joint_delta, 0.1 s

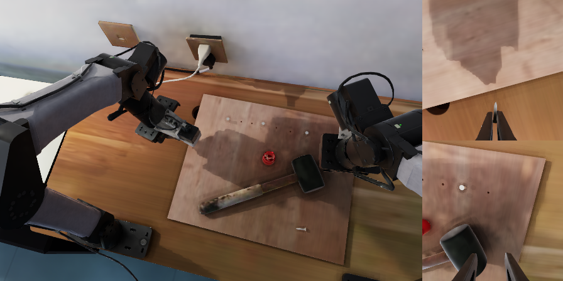R joints 32 87 62 -54 4 27, 253 -155 89, 17 5 -98, 10 -99 -3, 34. L joints -11 95 58 -54 23 98, 253 202 50, -10 -36 -93, -95 31 -2, 6. Camera 50 -1 709, 29 17 -94, 22 -97 -11

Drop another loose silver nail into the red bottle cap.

R454424425561539531501 L382482554469425396494
